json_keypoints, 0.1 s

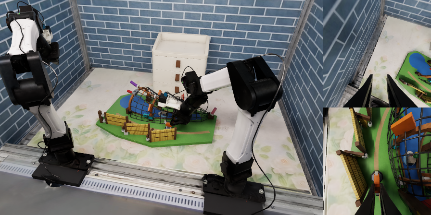R 233 -63 76, 2 54 -84, 100 -7 -2, 11. L 261 446 288, 53 19 -82, 35 -94 1, 31. Camera -467 -153 704, 77 15 -62, 20 -98 0
{"right": {"points": [230.4, -127.1, 177.4, 217.6, -61.8, 76.4, 248.1, -63.9, 75.8]}, "left": {"points": [197.0, 422.8, 387.1, 269.8, 421.9, 288.4, 252.3, 469.6, 288.1]}}

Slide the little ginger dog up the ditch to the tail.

{"right": {"points": [229.8, -144.7, 177.7, 221.9, -83.4, 74.4, 241.9, -84.2, 74.3]}, "left": {"points": [196.9, 422.8, 386.9, 269.8, 421.9, 288.3, 252.2, 469.6, 287.9]}}
